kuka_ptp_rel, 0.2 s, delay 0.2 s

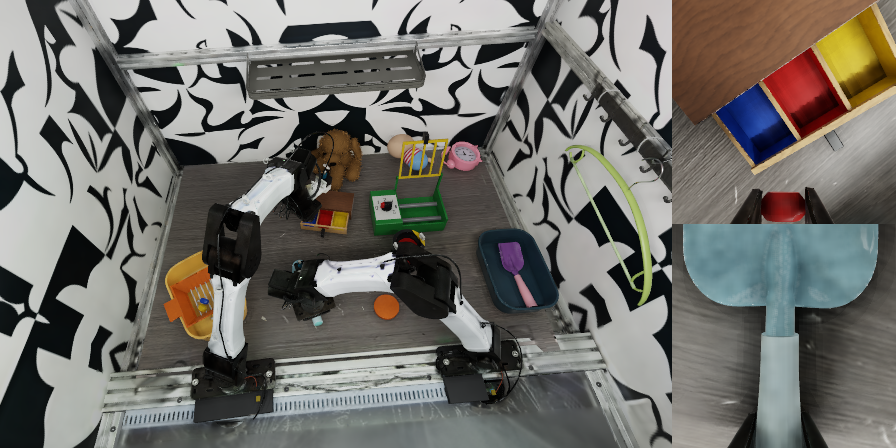R joints 71 127 93 -51 8 54, 162 103 16, 14 4 -99, 28 -96 0, 23. L joints -27 124 106 -60 4 22, 425 105 90, 15 -14 -98, -72 -69 -1, 23. Camera -181 50 940, 56 -3 -83, -8 -100 -2

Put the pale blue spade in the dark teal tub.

R: PTP_REL {A1 0.00, A2 -0.04, A3 -0.07, A4 0.08, A5 0.00, A6 0.00}
R: GRIP(0.0)
L: PTP_REL {A1 -1.01, A2 3.98, A3 4.35, A4 0.79, A5 -0.17, A6 -1.82}
L: GRIP(19.0)
